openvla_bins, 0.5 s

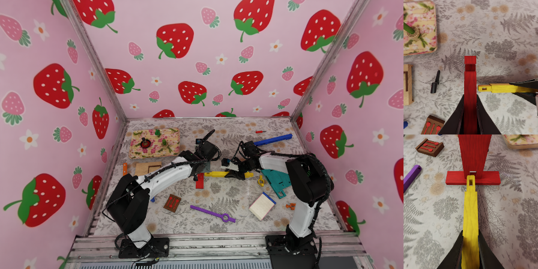R 130 208 934, -70 45 56, 1 -78 63, 22. L -11 144 863, 3 14 99, 100 1 -3, 16. Camera 893, 0 -63 -78

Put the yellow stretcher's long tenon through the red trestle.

126 129 129 128 128 128 0 127 133 129 126 128 128 0
